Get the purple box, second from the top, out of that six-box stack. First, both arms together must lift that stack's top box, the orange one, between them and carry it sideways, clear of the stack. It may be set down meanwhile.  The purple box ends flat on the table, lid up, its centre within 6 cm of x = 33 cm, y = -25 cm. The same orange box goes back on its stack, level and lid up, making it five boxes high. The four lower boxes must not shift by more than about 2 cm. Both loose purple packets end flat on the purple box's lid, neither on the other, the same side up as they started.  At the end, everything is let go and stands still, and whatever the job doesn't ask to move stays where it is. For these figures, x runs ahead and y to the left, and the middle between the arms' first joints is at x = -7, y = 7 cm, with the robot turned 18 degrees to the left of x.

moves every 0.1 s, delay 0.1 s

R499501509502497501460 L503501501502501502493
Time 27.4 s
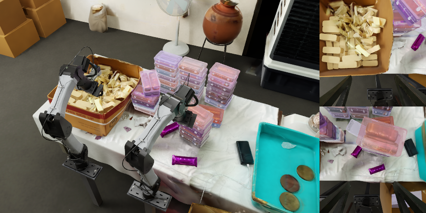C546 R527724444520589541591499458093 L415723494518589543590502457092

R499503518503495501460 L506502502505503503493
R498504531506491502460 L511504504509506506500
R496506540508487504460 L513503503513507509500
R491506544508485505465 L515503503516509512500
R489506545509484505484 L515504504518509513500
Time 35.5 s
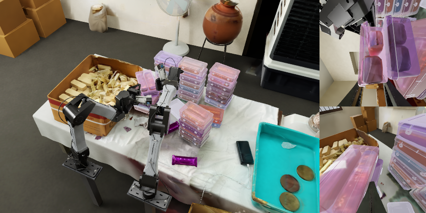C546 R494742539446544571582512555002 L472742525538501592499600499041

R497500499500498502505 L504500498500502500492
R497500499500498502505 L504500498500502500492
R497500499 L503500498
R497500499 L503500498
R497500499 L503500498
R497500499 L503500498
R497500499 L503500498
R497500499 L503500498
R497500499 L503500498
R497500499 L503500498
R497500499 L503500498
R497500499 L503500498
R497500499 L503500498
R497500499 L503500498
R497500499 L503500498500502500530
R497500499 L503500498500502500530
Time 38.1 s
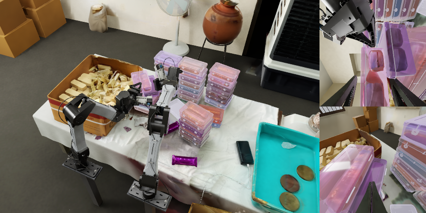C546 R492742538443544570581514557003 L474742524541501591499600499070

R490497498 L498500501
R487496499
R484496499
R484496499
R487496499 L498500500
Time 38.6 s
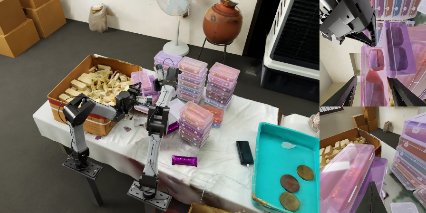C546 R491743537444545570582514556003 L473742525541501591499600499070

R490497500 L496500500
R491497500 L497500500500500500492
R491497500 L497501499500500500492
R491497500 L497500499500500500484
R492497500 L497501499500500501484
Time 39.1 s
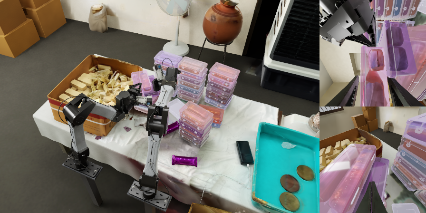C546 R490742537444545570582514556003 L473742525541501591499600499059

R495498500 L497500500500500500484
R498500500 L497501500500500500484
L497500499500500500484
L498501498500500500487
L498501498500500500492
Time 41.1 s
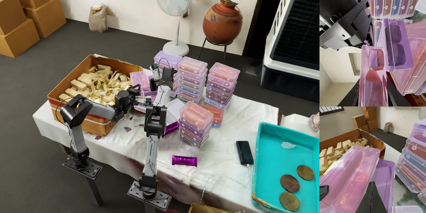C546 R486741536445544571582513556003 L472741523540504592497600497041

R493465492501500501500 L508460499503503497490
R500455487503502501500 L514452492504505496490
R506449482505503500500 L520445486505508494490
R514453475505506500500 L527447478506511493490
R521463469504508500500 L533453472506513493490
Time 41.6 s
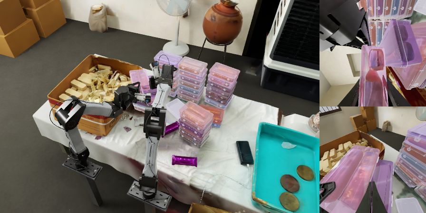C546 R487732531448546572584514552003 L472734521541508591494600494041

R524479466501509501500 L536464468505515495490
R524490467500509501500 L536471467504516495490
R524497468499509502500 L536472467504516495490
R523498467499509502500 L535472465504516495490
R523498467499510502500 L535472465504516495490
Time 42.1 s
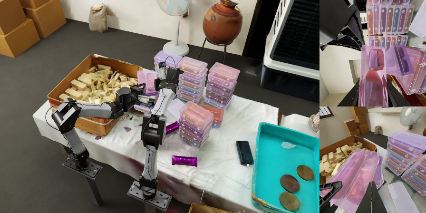C546 R497724518458543580590512541003 L481729512551507586495600495041

R522497467499510501500 L534471464504516495490
R523497467499509501500 L534472464504517494490
R523498468500509502500 L535472464504517494490
R524499468500509502500 L536473464503517494490
R526500469499510502500 L536472464503516494490
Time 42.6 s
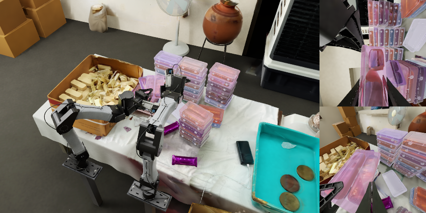C546 R507722502471543585596512526003 L492728498566507575494600496041

R531502469499511501500 L534471468503515494490
R533504469498512501500 L534472470503514494490
R533506469498512501500 L535475470503514494490
R533507469498512502500 L537479470503514495490
R534510469497512502500 L538482470502514495490
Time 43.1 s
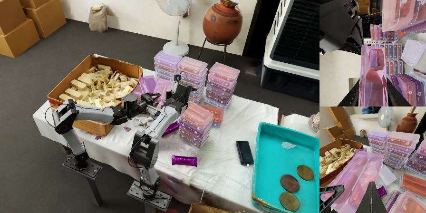C546 R518719488484541590599511512003 L503725485578506562495600497041

R533510469497512503500 L539482470502514495490
R532509469497512503500 L539482470502515495490
R531508469497511502500 L539482470502515495490
R532509470497510502500 L537482471502514495490
R533509471498509502500 L536483472502514495490
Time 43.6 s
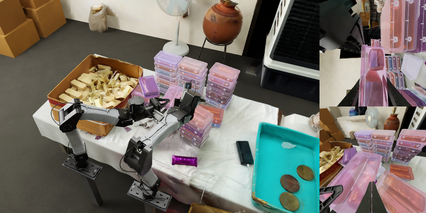C546 R531719475501541591599512494003 L514725474587506549494600498041

R534510472498508502500 L534485474502513495490
R533509473498507502500 L532486476502512495490
R533508473498506502500 L531487476502511495490
R532507473498505501500 L530486476502511494490
R532506473499505500500 L530487477502511494490
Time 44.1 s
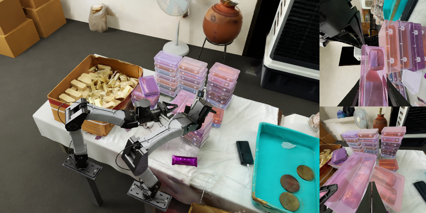C546 R545720462513542590597513480003 L524727466592507538493600498041

R530504477499504500500 L528488479502511494490
R523504484 L523487483502509494490
R520503488499501501500 L522491484502508494490
R518500491500502500500 L521493484502507494490
R516498492 L519493486502507495490
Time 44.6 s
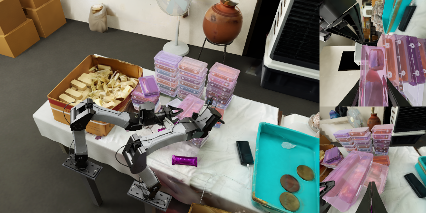C546 R553722453519543588595514473003 L530729461595506530494600498041

R512498496 L515495489501505495490
R510498499 L513498490501505496490
R509498500 L512500491501504496490
R509498500 L510502492501504497490
R509499500 L509505492501503497490
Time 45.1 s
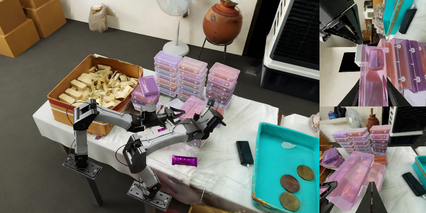C546 R554722451520543588595513472003 L532730460596504527496600499041

R509499500 L508507493501503498490
R507500501 L507509493501503499490
R504500501 L507509493501503500540
L507507493501503499540
L506507493500503500530
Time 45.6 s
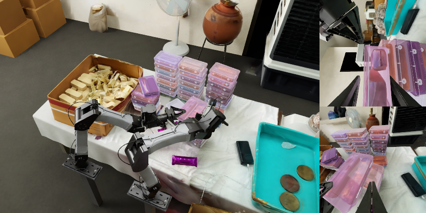C546 R557721452520543588595513472003 L533730460596501527499600499068

L506510493500503501509
L506511493500503501500
L506511494
L505510496
L502505498
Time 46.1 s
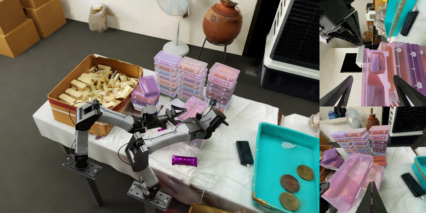C546 R557721452520543588595513472003 L534731458597501525499600499088

L501499500
L500497500
L500497500
L500497500
L500497500
L500497500
L500497501
L500497501
L500497501
L500497501
L500497500
L500497500
L500497500
L500497500
L500497500
R498492504499499500500 L491496501
R495485508499498500500 L482496501
R489482519498495499500 L468496501
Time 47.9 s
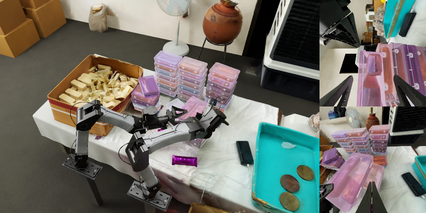C546 R557720452519544588595514472003 L534733458597502524498600499088

R481486529497492499500 L458495501
R476494535495490499500 L455494504500499499500
R476501535494491500500 L456495510500497499500
R476504535494491499500 L460502520500492499500
R476505534494491499500 L464507527500488500500
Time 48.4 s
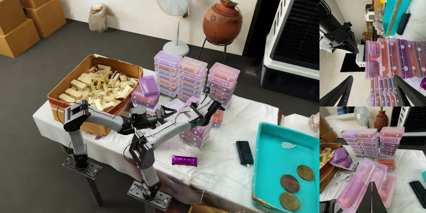C546 R548715464507547588598514485003 L520731457597502525498600499088

R475505533494491499500 L466512534500484500492
R475504533494491498500 L466512538500481500492
R475504534494491498500 L464511540500479500484
R476503535494491498500 L462510540500477500484
R476505535494491498500 L460510540500477499484
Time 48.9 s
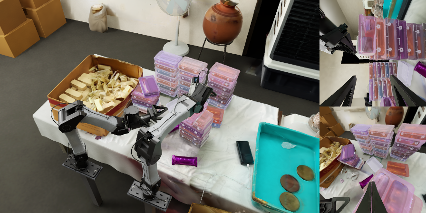C546 R537716478493553584599514499003 L510735468591502541498600499070

R476506535494492497500 L458510540500477499484
R475509534494492497500 L458511540500478500484
R475511533495492497500 L459511539500478500484
R476514534495491498500 L459510538500479500484
R477516534495490498500 L459511538500480500484
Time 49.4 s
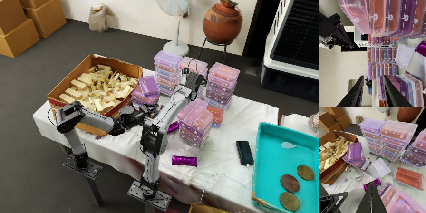C546 R526718493482559579598514512003 L498738481579502562498600499038

R479519536495489499500 L458511537500480500484
R480521536496488499500 L458511535500480500484
R481523535496488499500 L457513534500480500486
R480524534497487500500 L457514533500480500490
R478525533498486501500 L457516533499479501500
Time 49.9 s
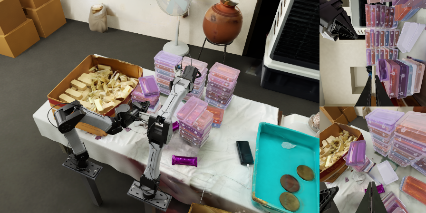C546 R519726507471564571596516525003 L485741494563500577500600500007

R477526532498486502500 L457519532498479502500
R476527528498486502500 L460521532498478502500
R476525525499488502500 L465522529498479502500
R479520519500490502500 L471520524498482503500
R481516514500491502500 L478516522498485502500
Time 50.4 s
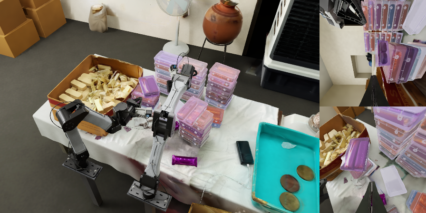C546 R513737519460566564591520537003 L474744505544500590500600500002

R483514511500492502500 L484511521499487501500
R484514510500493502500 L489507520500489500500
R484514509500494502500 L491502519501490499500
R486511506500495501500 L491500515501492499500
R488509506501495501500 L492501513500493499500
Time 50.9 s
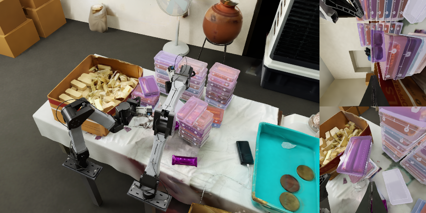C546 R511742523455566561588522541003 L472748511535502594498600498002

R488509506501496501500 L493501513500494499500
R488512507500496501500 L495502514500495499500
R487515507499496501500 L495504515500495499500
R487517506499496501500 L495504514500496499500
R489514505499496501500 L494502511500496499500
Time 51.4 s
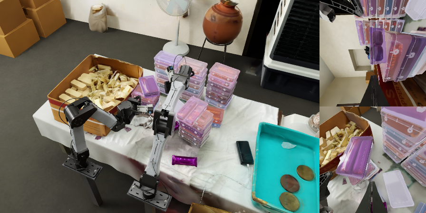C546 R509743524455565561588521543003 L472749514532503595497600498002

R490511503499497501500 L494500508501497499500
R490511502498497502500 L494500507501497498500
R490511502498497502500 L494501506500497499500
R490511502499497501500 L494502506500497499500
R491509501499497501500 L494501506
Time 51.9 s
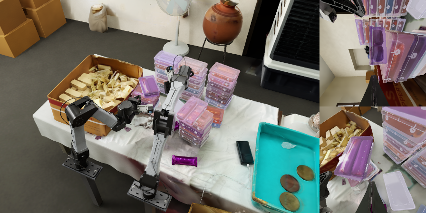C546 R508744525454565560587521544003 L472749515531502595498600499002

R494506500 L495501505
R498503500 L497500503
R500503499 L498499502
R500503499 L499499501
R500502499
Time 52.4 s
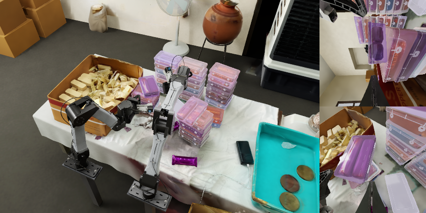C546 R506745525452565559586522546003 L471749516529502596498600499002

hold
hold
hold
R498504504 L501501505
R495508509 L502502510
R492512514 L503504514
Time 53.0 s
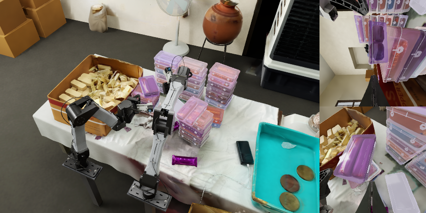C546 R506746525452565559586522546003 L470749517528502596499600499002

R489515516 L504504515
R490510514 L507504512
R492504510 L510502509500503501500
R494500505500503499500 L512501504500504501500
R495501501499503499500 L513501502500504501500
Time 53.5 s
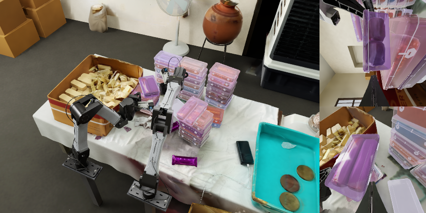C546 R501751530449564558584523549003 L471750523525501597499600499002

R494497499499503499500 L513502501500503501500
R493490499501503498500 L514503500499503501500
R491484498503503498500 L514503499499503501500
R489482496503502498500 L513502499499503501500
R488479491502504498500 L512501494499506502500
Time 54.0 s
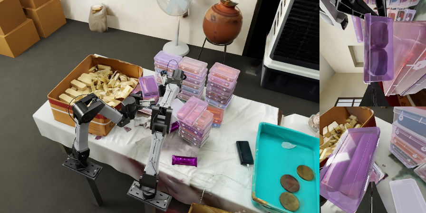C546 R500756530451566557585524546003 L473750525524501597500600499002

R488477486502505499500 L512498489499509502500
R487477481501506500500 L511498484499512501500
R486475479502506500500 L511497480500514501500
R485475479502506501500 L510498476500516501500
R485474480503506501500 L510498475500517501500
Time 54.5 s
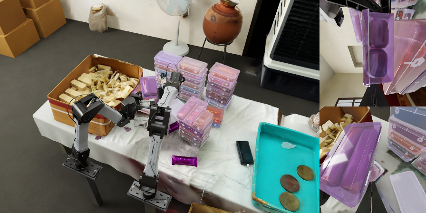C546 R500756525457568560590522538003 L472750524525502597499600498002

R485474481504506501500 L510497475500518501500
R485474481504506501500 L511497474500518501500
R486474481504507501500 L511497474500518500500
R486474482504507501500 L511497473500518500500
R486475482504507501500 L511498473500519500500
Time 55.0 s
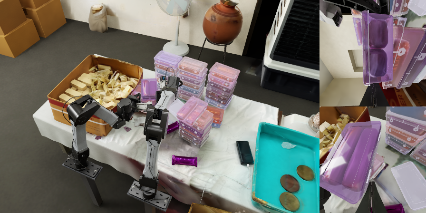C546 R499756517464568564593522529003 L471750519535502594499600498002

R486476482504506501500 L511499473501519500500
R487478483505506501500 L511500473501518500500
R487480484505506501500 L511503473500518501500
R492481490504504501500 L507502477500515501500
R498481495504501502500 L503502481500513501500
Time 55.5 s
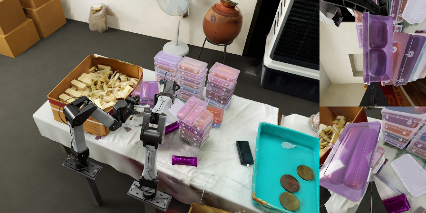C546 R498756510471568567596521520003 L471750515544502590500600498002

R503481499504500501500 L500501484500512501500
R508480500504500501500 L496501486500510501500
R512480500504500501500 L494500488500508501500
R514480502505500500500 L491500490500506501500
R515472504506500499500 L491501487500505501500
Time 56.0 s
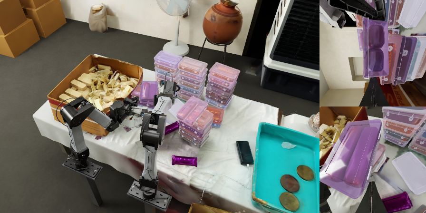C546 R498756509469568566595524520003 L469751513550502586499600498002

R512467505505501499500 L492503485500505501500
R510464506506501498500 L495504484500504501500
R509469506506501498500 L496503486500504501500
R509473505505501498500 L497502488500503501540
R510473504504501498500 L498500489500503501540
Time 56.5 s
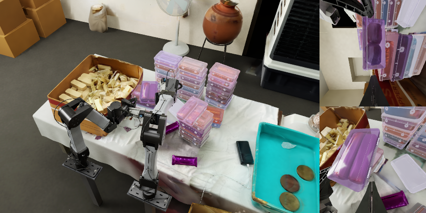C546 R500751509468567567595524521003 L467752512551502586499600498013

R510472505505502498500 L498500489501503501540
R510473506505502498500 L498501489500503501540
R510475504504502499500 L498502489500503501534
R510477505504502499500 L500501492500503501515
R510480505504502499500 L501501495
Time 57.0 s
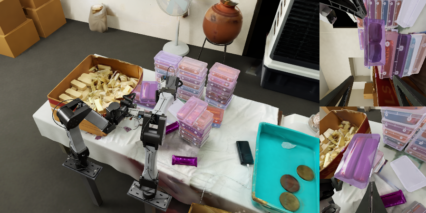C546 R500746509468567567595524522003 L466751510552502585500600498086

R509484504503502499500 L501502497
R509486504503502498500 L501502498
R509486504504502498500 L500502499
R509486504504502498500
R508488503503502498500
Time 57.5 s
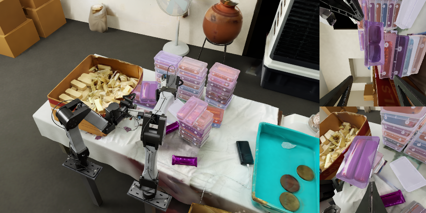C546 R501744509468567568595523521003 L466751509553502585499600499088

R505491503
R503495501
R502499500
hold
hold
R502492496499503500500 L507500502500498500500
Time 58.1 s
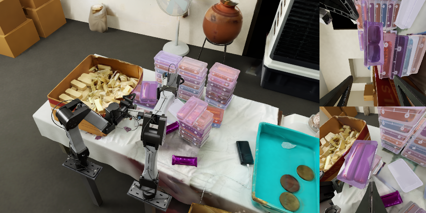C546 R502742510470565569595522521003 L466751509553502585499600498088

R503483493499504500500 L513500504500496500500
R504475484498510500500 L519500507501494500500
R505469476499515500500 L521499512501491499500
R504466466499520500500 L521498514501489499500
R502468459499523500500 L520496514501489499500
